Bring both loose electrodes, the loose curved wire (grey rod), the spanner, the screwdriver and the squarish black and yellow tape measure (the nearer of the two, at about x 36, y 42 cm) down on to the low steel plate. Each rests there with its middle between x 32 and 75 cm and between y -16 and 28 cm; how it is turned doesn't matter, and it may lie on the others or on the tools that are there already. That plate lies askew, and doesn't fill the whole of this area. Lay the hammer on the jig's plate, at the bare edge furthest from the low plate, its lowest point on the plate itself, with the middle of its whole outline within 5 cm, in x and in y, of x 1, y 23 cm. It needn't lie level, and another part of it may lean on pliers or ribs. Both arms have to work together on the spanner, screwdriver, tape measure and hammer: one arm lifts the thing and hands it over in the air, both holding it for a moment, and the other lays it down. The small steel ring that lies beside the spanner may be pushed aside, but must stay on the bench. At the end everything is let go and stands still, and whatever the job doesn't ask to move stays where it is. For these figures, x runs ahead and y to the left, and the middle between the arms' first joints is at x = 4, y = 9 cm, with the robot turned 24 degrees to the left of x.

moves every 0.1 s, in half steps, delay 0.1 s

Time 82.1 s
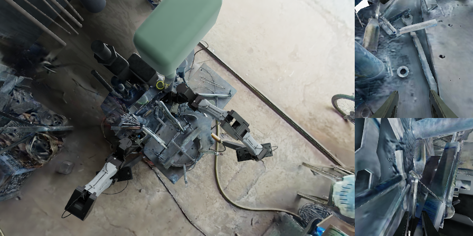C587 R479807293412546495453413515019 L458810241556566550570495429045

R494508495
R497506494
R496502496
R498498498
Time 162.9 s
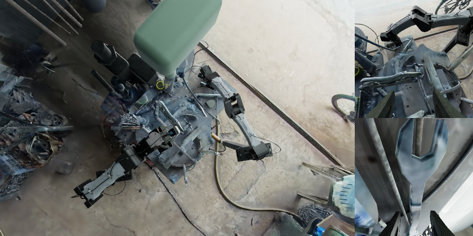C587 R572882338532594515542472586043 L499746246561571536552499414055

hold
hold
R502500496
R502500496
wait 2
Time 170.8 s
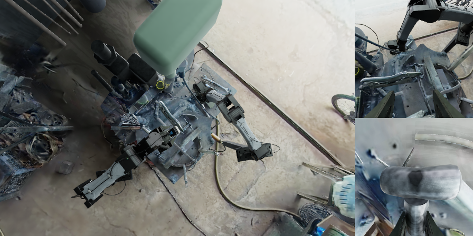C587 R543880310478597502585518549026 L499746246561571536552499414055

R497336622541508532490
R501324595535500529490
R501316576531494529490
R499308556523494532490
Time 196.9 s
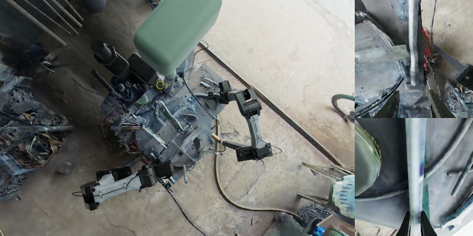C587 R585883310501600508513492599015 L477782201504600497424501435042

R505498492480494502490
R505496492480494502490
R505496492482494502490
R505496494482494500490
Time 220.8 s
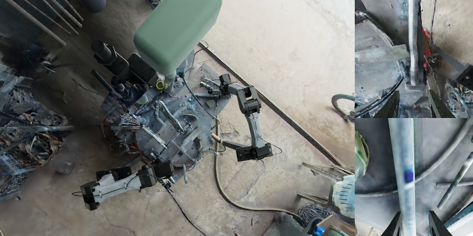C587 R585885315498600499503501600039 L476782201504600497424501435042

R495496489
R493496491
R495496493
R497496494
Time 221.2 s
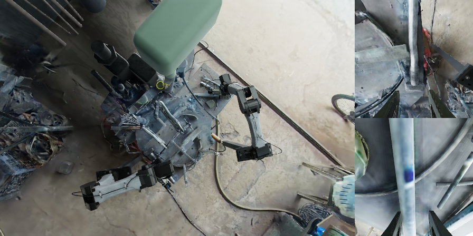C587 R585885315498600499503501600039 L476782201504600497424501435042

R498496496
R498496496
R498496496
R498496496
R498496498
R498496498
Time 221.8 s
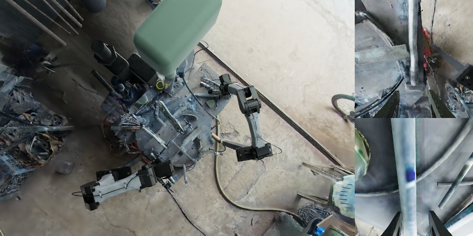C587 R585885315499600498503502600039 L476782201504600497424501435042

R498496498
R496496500
R496496500
R496496500
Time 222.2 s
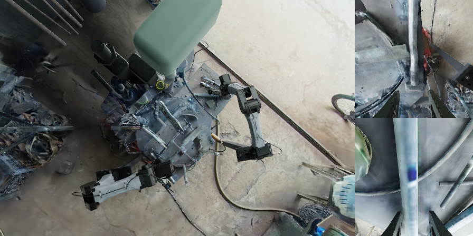C587 R585885315499600498503502600039 L476782201504600497424501435042

R496496502
R496498504
R496498504
R496498504
R496494504
R496490500
R496482500
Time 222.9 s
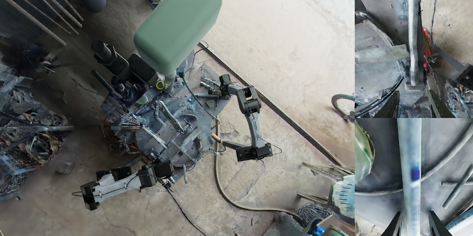C587 R585885313499600497503503600039 L476782201504600497424501435042

R496476504
R495466514506502503500
R497458516508502503500
R497450516508502503500
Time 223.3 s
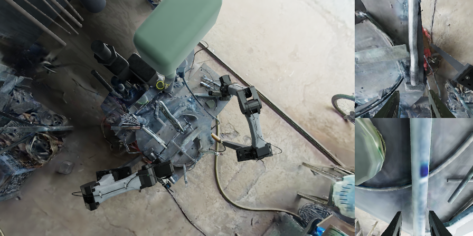C587 R585882312499600497502503600039 L476782201504600497424501435042

R497444516510502503500
R496428518512502505500
R499414516514502505500
R498404518516502505500
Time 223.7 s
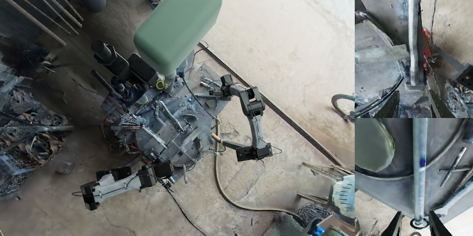C587 R585872312498600500502500600039 L476782201504600497424501435042

R498402520516502505500
R498436518512502505500
R501468514508502503500
R504494504
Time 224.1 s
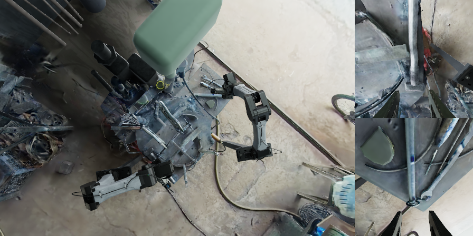C587 R584859314496600507502493600039 L476782201504600497424501435042

R506502499
R504500504
R503498506
R503498506
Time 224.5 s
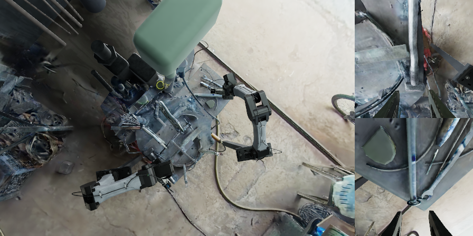C587 R584860313496600506502494600039 L476782201504600497424501435042

R503498506
R501498506
R499498506
R499498506
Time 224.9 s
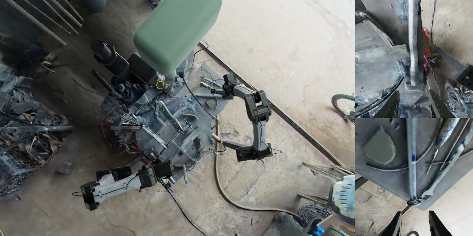C587 R584860313496600506502494600039 L476782201504600497424501435042

R499498506
R500498504
R498498504
R498498504
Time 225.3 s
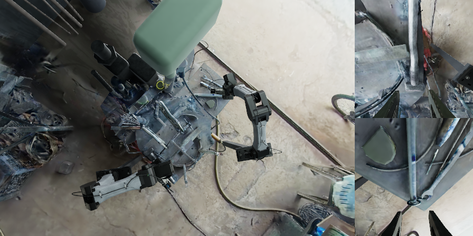C587 R584860314496600506502494600039 L476782201504600497424501435042

R500498504
R500498504
hold
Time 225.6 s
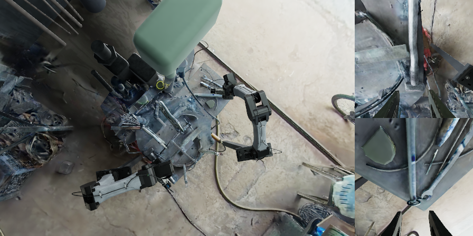C587 R584860314496600506502494600039 L476782201504600497424501435042

done
